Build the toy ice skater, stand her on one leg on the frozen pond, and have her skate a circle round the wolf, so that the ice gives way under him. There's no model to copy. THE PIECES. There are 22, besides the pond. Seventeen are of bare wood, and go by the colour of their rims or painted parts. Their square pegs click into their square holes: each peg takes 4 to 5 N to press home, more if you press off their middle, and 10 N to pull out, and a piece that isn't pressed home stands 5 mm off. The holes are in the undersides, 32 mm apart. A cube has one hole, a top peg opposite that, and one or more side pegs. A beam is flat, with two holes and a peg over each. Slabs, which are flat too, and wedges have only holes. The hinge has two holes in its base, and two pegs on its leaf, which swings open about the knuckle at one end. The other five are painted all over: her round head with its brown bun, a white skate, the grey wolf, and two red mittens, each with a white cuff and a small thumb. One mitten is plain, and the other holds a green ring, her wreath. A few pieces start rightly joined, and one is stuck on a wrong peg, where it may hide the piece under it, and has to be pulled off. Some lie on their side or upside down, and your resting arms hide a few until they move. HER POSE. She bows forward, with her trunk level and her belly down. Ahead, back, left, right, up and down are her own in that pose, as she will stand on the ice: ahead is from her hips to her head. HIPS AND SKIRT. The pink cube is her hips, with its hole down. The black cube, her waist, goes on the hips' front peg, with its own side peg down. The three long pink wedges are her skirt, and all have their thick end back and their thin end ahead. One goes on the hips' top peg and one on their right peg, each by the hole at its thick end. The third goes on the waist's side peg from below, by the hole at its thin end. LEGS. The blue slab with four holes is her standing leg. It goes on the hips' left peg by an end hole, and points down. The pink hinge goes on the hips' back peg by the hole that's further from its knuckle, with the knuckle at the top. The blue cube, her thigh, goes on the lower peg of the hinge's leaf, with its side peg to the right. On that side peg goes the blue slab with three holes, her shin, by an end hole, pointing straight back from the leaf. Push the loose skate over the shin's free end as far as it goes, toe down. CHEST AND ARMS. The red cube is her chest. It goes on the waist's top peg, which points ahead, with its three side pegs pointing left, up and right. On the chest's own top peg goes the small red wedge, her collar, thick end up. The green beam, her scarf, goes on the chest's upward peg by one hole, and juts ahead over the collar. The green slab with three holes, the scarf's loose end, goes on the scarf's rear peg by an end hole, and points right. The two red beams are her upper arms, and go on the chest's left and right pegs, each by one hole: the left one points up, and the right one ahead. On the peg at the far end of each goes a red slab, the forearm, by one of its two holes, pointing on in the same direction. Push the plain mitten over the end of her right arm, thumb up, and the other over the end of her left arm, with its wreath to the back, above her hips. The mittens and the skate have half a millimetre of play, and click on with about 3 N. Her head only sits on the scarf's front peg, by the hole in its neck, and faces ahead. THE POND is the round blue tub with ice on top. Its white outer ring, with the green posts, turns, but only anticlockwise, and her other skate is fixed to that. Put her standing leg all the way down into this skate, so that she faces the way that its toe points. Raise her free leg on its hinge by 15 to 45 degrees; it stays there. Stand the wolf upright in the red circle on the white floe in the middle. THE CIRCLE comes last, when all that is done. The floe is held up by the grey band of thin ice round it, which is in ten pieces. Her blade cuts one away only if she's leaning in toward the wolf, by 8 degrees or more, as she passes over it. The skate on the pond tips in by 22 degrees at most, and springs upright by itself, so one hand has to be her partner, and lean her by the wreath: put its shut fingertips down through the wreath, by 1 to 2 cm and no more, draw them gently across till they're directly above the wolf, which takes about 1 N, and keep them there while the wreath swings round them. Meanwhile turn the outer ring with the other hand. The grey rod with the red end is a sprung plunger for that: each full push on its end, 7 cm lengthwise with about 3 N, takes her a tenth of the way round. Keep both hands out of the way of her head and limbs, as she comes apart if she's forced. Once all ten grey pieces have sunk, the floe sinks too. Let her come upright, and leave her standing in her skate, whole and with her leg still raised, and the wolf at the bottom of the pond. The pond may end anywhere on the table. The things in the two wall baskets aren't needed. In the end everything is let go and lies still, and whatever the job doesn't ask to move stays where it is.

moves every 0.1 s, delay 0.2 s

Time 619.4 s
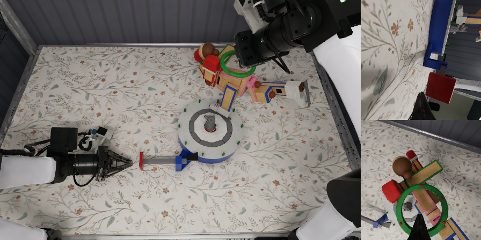C560 R541600351480583552594501534000 L471666308592535515534407510000

L501487503506501499500
L502487503506501499500
L501487503506501499500
L501486503506501499500
L501487503506501499500
L501486503506501499500
L501487504506501499500
L501487504507501499500
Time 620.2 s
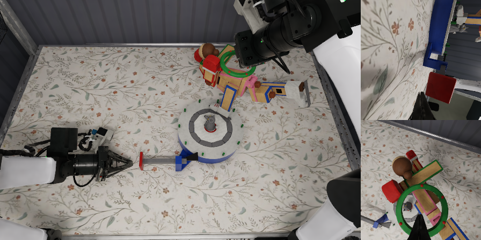C560 R541600351480583552594501534000 L471666308592535515534407511000

L501486504507501499500
L501486504507501499500
L502486504507501499500
L501487504507501499500
L501487504507501499500
L501487504507501499500
L501487504507501499500
L501487504507501499500
L501488504506501499500
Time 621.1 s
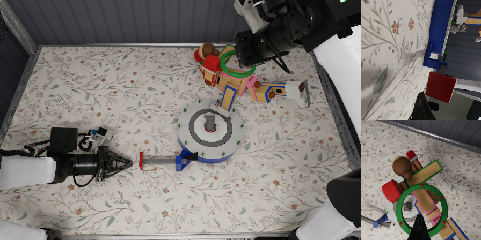C560 R541600351480583552594501534000 L471666308592535515534407510000

L501492503504501499500
L501495502
L501496501
L501496501
